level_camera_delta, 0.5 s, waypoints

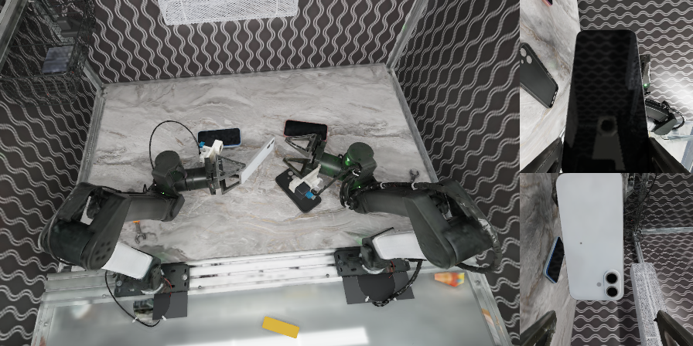R 64 669 408, -92 1 40, 1 -100 5, 92. L -61 683 351, 99 4 16, 5 -100 -2, 71. Camera 848, -2 89 46, 100 2 0

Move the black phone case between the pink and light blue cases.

R547560471438541513501 L442516520549491540460
